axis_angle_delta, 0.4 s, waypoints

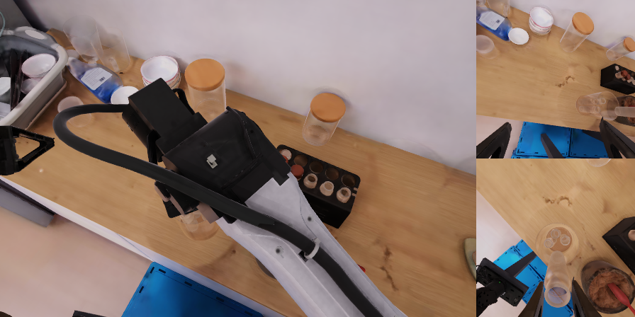R 270 111 269, 28 25 -93, 56 -83 -6, 28. L 278 385 310, 65 -27 -71, -5 -95 31, 92. Camera 102 9 703, 47 9 -88, 19 -98 0

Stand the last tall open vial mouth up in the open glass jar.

right position: 0.2 0.7 -6.4; rotation: -0.82 0.45 0.35 4.9; gripper: 1.5
left position: 0.0 0.0 0.0; rotation: -0.50 0.70 -0.51 0.1
